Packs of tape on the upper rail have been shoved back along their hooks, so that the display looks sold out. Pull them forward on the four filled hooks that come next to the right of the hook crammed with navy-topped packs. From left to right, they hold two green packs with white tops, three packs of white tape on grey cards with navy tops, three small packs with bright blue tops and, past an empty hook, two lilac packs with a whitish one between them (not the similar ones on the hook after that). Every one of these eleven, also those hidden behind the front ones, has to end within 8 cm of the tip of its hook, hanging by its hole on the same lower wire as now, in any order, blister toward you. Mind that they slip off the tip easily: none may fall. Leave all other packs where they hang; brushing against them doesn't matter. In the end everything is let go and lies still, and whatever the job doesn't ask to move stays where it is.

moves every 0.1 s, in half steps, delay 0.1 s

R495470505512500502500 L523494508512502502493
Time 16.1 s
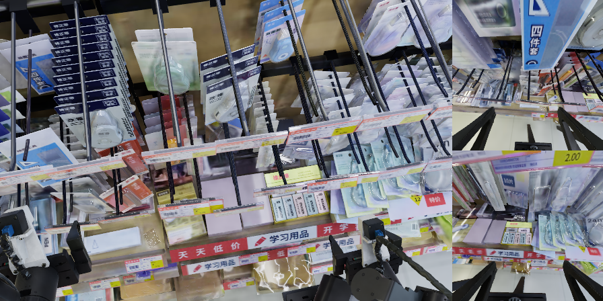C569 R565734290482555582597498522093 L427687282482557580597498523093

R491438509526502504500 L548490515522506503493
R488426510532502505500 L552486518528506504486
R482408513539498508500 L546470515533500507486
R476400514543492509500 L531462519537494508486
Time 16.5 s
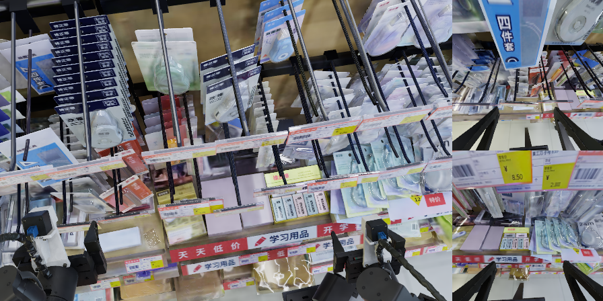C569 R565728291487548587599496517093 L436689283489552585599497515079

R474402512541490508500 L518468525532492503486
R474396512545492509500 L507468523532486503486
R472390512547492509500 L501462520534480503486
R472394510545492509500 L503462519532482503490
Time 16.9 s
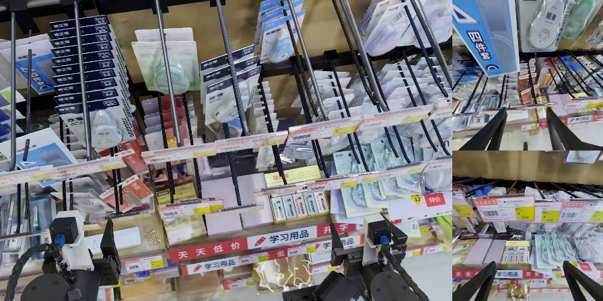C569 R562715293486530594599495516093 L446688286496540592600498505055

R470390512547492509500 L504460517534480501495
R467386515547492509500 L501460518536476500500
R467394515545492507500 L504464517535478497500
R464394523546490505500 L511458520541478496500
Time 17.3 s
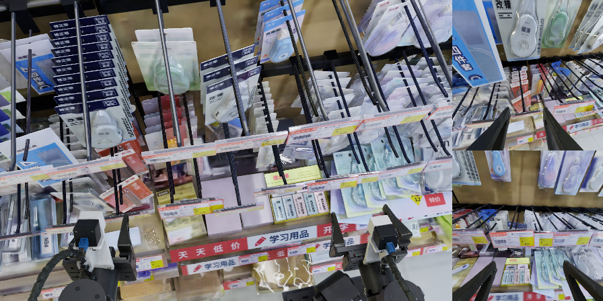C569 R561702295488510599599496512093 L455686288501529596600501499050

R461394528546490505500 L521454523547478495500
R466412525538490504500 L520458517541484494500
R472424522532492503500 L526452518545484495500
R475432518530490503500 L531444521550486493500
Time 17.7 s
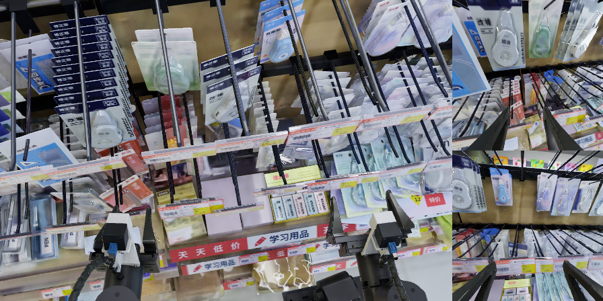C569 R558690299489494599599495511093 L461684292498512599600502502050

R478448513522490501500 L530452515541492494500
R484460512518494501500 L535448524539494494500
R490468511514496500500 L540442532542496492500
R493476509512496500500 L538456530533498495500
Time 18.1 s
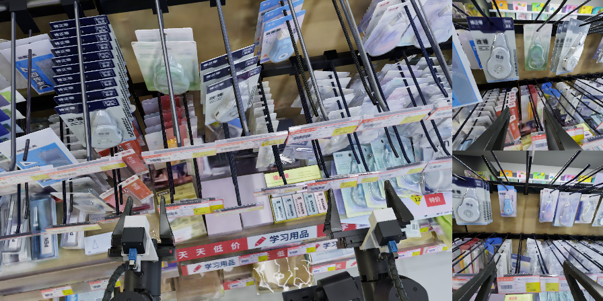C569 R556684300486485598599495514093 L468680296498494600600501503050

R494480511510496500500 L544464545529500498500
R494482511508498501500 L540460555529500496500
R496484512508498501500 L531462547525502496500
R496480516508498501500 L531472551521504497500
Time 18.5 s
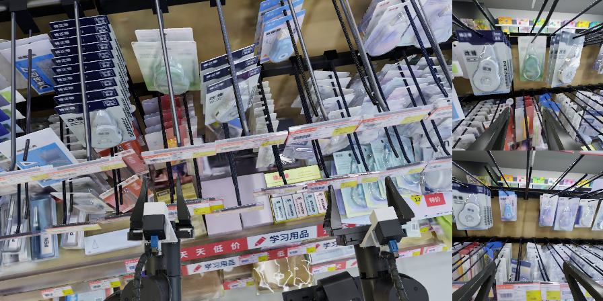C569 R555682301486482597599495513093 L475679304495484599600502505050

R497476518512498500500 L522472552519506497500
R506462539516496500500 L511474544515506496500
R514452555522492503500 L509476532512506498500
R497458544518482503500 L508474513511508496500
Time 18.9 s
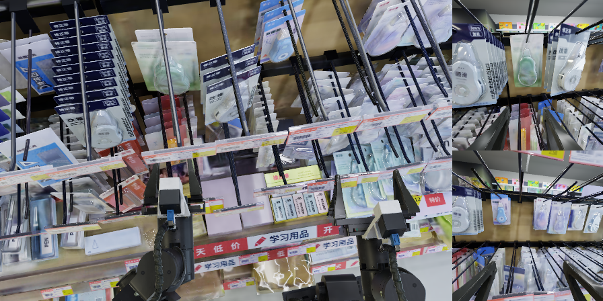C569 R564679307503477597600495496093 L478679313495481598600504506050

R473460542518462501500 L506472503509506495500
R490454539521468497500 L502474498509506495500
R525454548521482497500 L502476498507504495500
R519468537514484498500 L500478498507504495500
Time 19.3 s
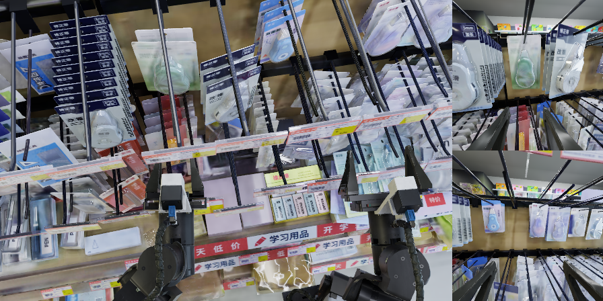C569 R566675316493472596600496506093 L479679314497480598600503504050

R516476527512484498500 L500478498507502495500
R516474513513486496500 L500478498507502495500
R526476512513490496500 L498480500505502495500
R526486518506490499500 L500480500505502497500
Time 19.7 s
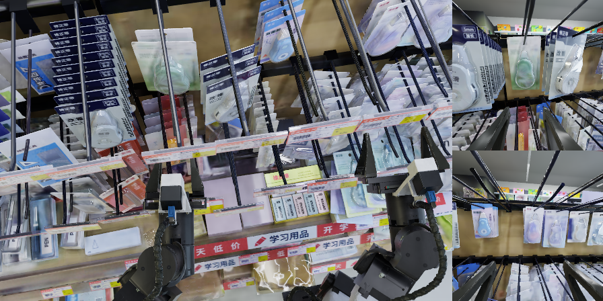C569 R572673321490469594599496509093 L479678314497479598600503504050

R516492517504490499500 L500482500505502497500
R507492507504492499500 L500482500
R506490503504494499500 L500484500
R508492501504496499500 L500484500
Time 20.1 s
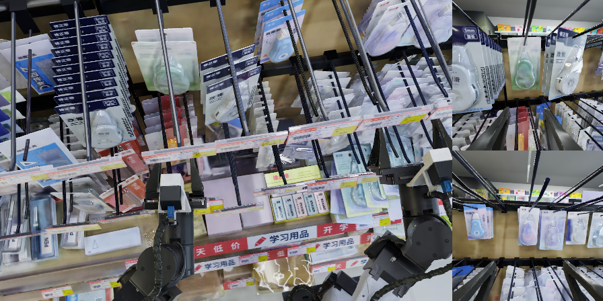C569 R575672324487468594599496512093 L479678314497479598600503504050

R512494504 L500484500
R514496504 L500484500
R512498504 L500484500
R510496502 L500486500
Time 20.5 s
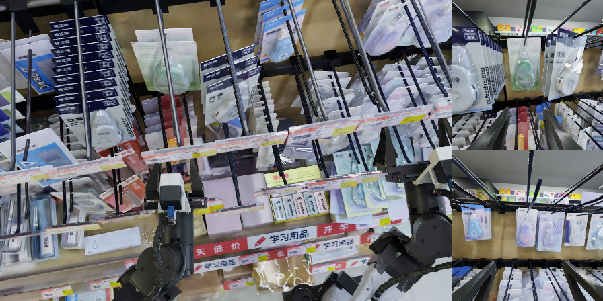C569 R578672325487468594599495512093 L479677314497479598600502503050

R504496501 L500488498
L500494498
R496496497
R496496497
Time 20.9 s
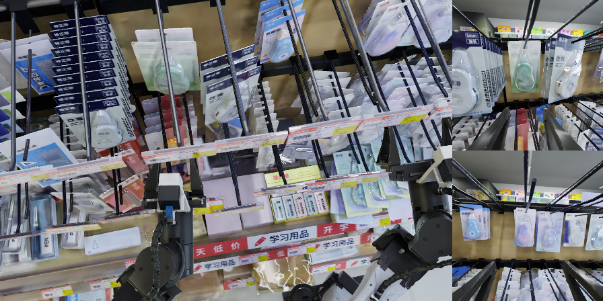C569 R579672325486467593599495513093 L479676314498478597600502503050

hold
hold
hold
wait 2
R492498527 L497500530498500500526
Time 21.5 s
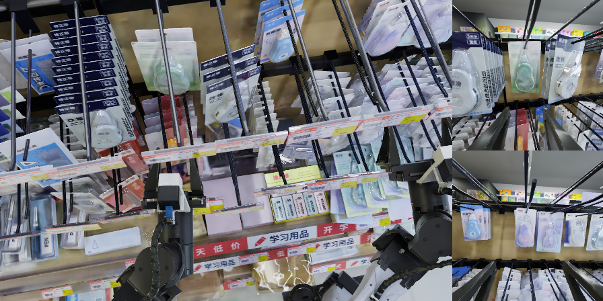C569 R579672325486467593599495513093 L479676314498477597600501503050

R485496556500502500500 L497498560498498500526
R489496561 L496500564498500500514
R499496571500512500500 L504502569496502499500
R505496574502518498500 L505504572496506501500
